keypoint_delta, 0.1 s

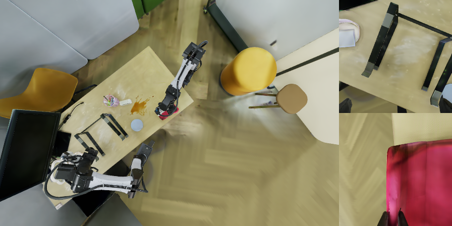R 4 1058 44, 0 82 -58, -46 51 73, 10. L -478 824 -213, -41 89 22, 49 1 87, 92. Camera 1145, 0 100 4, 100 0 0

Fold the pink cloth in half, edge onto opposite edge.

R479521549544456470554462454 L500500500
